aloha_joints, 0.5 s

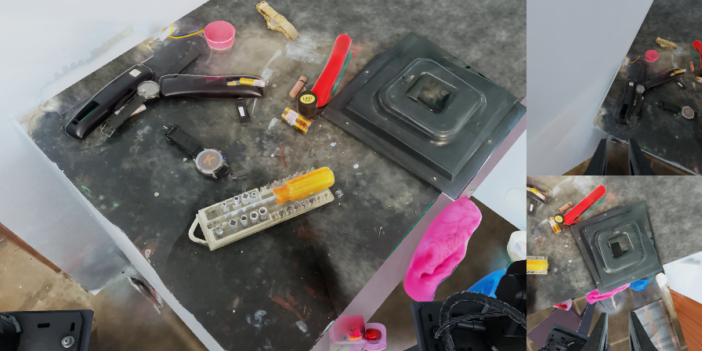R joints -5 76 93 -84 -8 -29, 270 -309 292, 39 10 -91, 42 -91 8, 19. L joints 25 57 64 -56 35 35, 267 329 286, 74 -29 -61, -39 -92 -4, 20. Camera -85 -1 569, 50 -3 -87, -3 -100 2
[0.436, 0.986, 1.124, -0.979, 0.607, 0.617, 0.21, -0.080, 1.334, 1.618, -1.458, -0.136, -0.498, 0.21]

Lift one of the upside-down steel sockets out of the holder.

[0.394, 1.047, 1.087, -1.126, 0.763, 0.952, 0.21, 0.190, 1.243, 1.452, -1.417, -0.087, -0.554, 0.20]
